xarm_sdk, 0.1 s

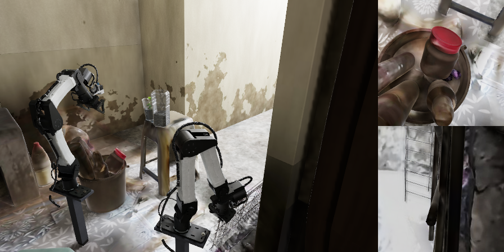R 191 -406 288, 42 9 -90, -30 -93 -23, 16. L 275 350 661, 51 2 -86, 2 -100 -1, 94. Camera -665 -637 1107, 84 39 -39, 42 -91 0
right.set_servo_cartesian([191.2, -406.2, 288.4, -165.7, -21.3, -23.2])
right.set_gripper_position(141)
left.set_servo_cartesian([275.5, 349.8, 660.5, -179.1, -30.6, 0.9])
left.set_gripper_position(850)

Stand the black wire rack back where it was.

right.set_servo_cartesian([181.7, -407.1, 281.8, -166.5, -19.4, -24.8])
right.set_gripper_position(0)
left.set_servo_cartesian([275.4, 349.8, 660.6, -179.1, -30.6, 0.9])
